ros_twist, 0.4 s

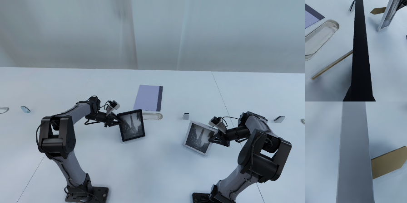R 274 -326 126, 10 70 -71, 83 -45 -32, 14. L 356 196 142, 10 -87 -49, -84 -33 42, 14. Camera -105 -30 828, 68 5 -73, 5 -100 -1

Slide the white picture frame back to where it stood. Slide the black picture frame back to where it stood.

right_twist: {linear: {x: -0.051, y: 0.072, z: -0.002}, angular: {x: -0.03, y: -0.01, z: 0.36}}
right_gripper: {position: 0.000}
left_twist: {linear: {x: 0.028, y: -0.080, z: -0.004}, angular: {x: 0.00, y: 0.00, z: -0.28}}
left_gripper: {position: 0.000}
